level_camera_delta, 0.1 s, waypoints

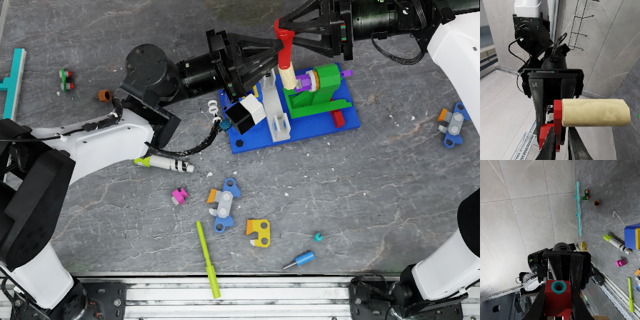R 78 514 376, -96 28 4, 28 95 -13, 22. L 58 528 347, 95 -22 22, 26 95 -15, 13. Camera 815, 1 95 32, 100 -1 0

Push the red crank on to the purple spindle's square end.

R500499500501500500478 L504493500503500500499
